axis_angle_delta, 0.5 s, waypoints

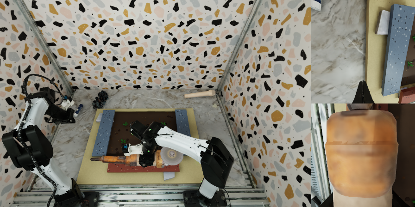R 156 -14 126, -13 24 -96, 99 -3 -14, 62. L 362 383 159, 19 -24 -95, 0 -97 25, 0. Camera -125 -61 897, 64 -2 -77, -2 -100 1

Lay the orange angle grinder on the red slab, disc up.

right position: 0.0 0.0 -3.0; rotation: 0.68 -0.73 -0.05 0.2; gripper: 2.2
left position: 0.0 0.0 0.0; gripper: 0.0
